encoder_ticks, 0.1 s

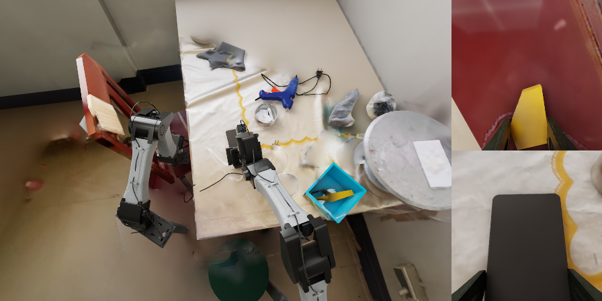R joints 49 141 108 -18 5 5, 411 146 17, 47 42 -78, 67 -74 1, 85. L joints 19 155 52 32 -5 -14, 316 433 -249, 27 18 -94, 56 -83 0, 38. Camera 94 32 801, 33 19 -92, 50 -86 0
2607,3647,3273,1838,2100,2107,85,2263,3812,2637,2408,1994,1885,38

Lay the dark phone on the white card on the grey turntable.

2604,3605,3301,1765,2100,2109,44,2271,3687,2580,2336,1996,1891,0
